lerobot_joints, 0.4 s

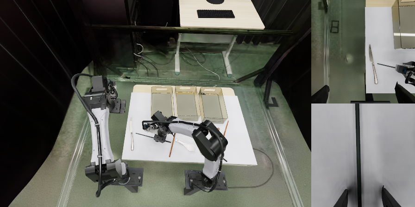R joints 45 106 62 -32 -7 -29, 243 48 16, 8 27 -96, 97 -25 1, 47. L joints 12 77 98 -85 5 12, 272 274 305, 46 1 -89, -2 -100 -2, 92. Camera -154 48 981, 56 2 -83, 4 -100 0
{"right_j1.pos": 45.4, "right_j2.pos": 105.6, "right_j3.pos": 61.9, "right_j4.pos": -32.3, "right_j5.pos": -6.6, "right_j6.pos": -28.8, "right_grip.pos": 51, "left_j1.pos": 11.9, "left_j2.pos": 77.2, "left_j3.pos": 98.1, "left_j4.pos": -84.8, "left_j5.pos": 5.4, "left_j6.pos": 12.3, "left_grip.pos": 100}

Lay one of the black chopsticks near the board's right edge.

{"right_j1.pos": 45.8, "right_j2.pos": 106.2, "right_j3.pos": 61.8, "right_j4.pos": -31.5, "right_j5.pos": -7.7, "right_j6.pos": -28.9, "right_grip.pos": 50, "left_j1.pos": 11.9, "left_j2.pos": 77.2, "left_j3.pos": 98.1, "left_j4.pos": -84.8, "left_j5.pos": 5.4, "left_j6.pos": 12.3, "left_grip.pos": 100}
